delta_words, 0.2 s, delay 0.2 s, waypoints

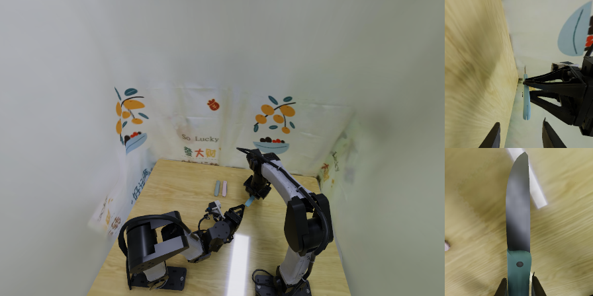R 155 732 368, -3 100 -4, 77 -1 -64, 20. L 95 731 306, 61 20 76, 13 -98 15, 37. Camera 838, 2 74 67, 100 -2 0

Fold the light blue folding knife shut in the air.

R right 1 down 1 near 2 tipaway 0 close 12 L right 6 up 1 away 7 tipaway 0 open 1
